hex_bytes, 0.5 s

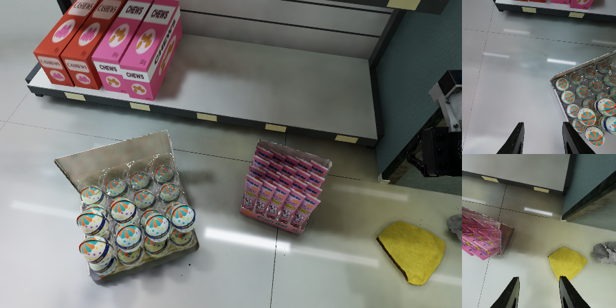R 330 407 277, 0 88 48, 100 -2 4, 42. L -370 399 266, -1 85 52, 100 2 -2, 42. Camera 641, 3 83 56, 100 -4 0

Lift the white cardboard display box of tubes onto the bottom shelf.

82677E9117618E17F7D409D79EC9E879D94A906D51
